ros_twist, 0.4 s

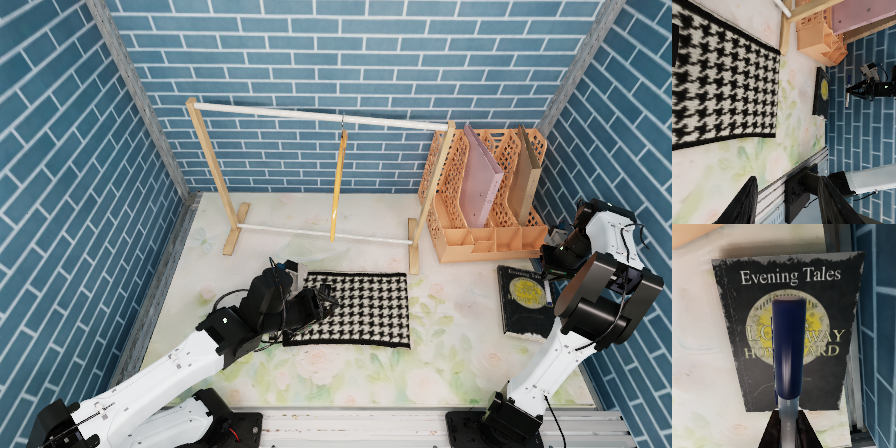R 333 -512 128, 3 2 -100, -25 -97 -3, 9. L 207 59 201, 41 -74 -53, 0 -58 81, 41. Camera -132 53 881, 65 -1 -76, 0 -100 1

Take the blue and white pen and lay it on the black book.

right_twist: {linear: {x: 0.001, y: 0.001, z: 0.001}, angular: {x: 0.00, y: 0.00, z: 0.00}}
right_gripper: {position: 0.000}
left_twist: {linear: {x: 0.000, y: 0.000, z: 0.000}, angular: {x: 0.00, y: 0.00, z: 0.00}}
left_gripper: {position: 0.042}
